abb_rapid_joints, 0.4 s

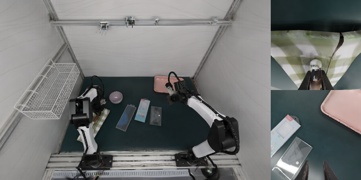R joints 14 88 69 -37 -7 -9, 383 -196 154, 50 24 -83, 42 -91 -1, 25. L joints 5 117 84 -69 -6 25, 326 349 33, -22 8 -97, -35 -94 0, 18. Camera -125 60 886, 63 -1 -77, -1 -100 0
T_ROB_R: MoveAbsJ [14.0,88.3,68.9,-37.2,-6.9,-9.3], vmax, fine, tool0;
T_ROB_R: g_MoveTo 25.1;
T_ROB_L: MoveAbsJ [5.5,117.0,83.8,-68.8,-5.9,24.9], vmax, fine, tool0;
T_ROB_L: g_MoveTo 18.2;

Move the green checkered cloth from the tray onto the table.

T_ROB_R: MoveAbsJ [13.4,88.0,70.2,-34.5,-7.2,-9.8], vmax, fine, tool0;
T_ROB_R: g_MoveTo 25.9;
T_ROB_L: g_MoveTo 0.0;
